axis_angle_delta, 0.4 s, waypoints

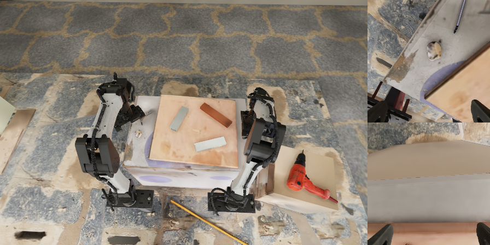R 351 -315 41, 0 7 -100, -100 6 0, 94. L 301 238 148, -1 0 -100, 62 -79 0, 93. Camera -116 -33 943, 48 3 -88, 4 -100 -1

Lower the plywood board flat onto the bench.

right position: -1.6 0.4 7.0; rotation: -0.73 -0.10 0.67 3.2
left position: 0.0 0.1 -0.1; rotation: 0.00 0.50 -0.87 0.4; gripper: 9.4
